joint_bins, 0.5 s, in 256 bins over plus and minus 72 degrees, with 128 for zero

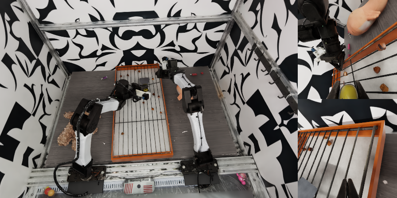R joints 9 148 125 -16 -28 16, 644 -126 81, 60 57 -56, 30 -81 -50, 0. L joints -27 121 73 33 30 73, 462 -42 143, 48 -83 -27, -49 0 -87, 20. Camera -187 -31 980, 56 -2 -83, -6 -100 -1

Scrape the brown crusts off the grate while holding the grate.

128 128 127 128 128 128 0 134 137 160 117 136 135 0
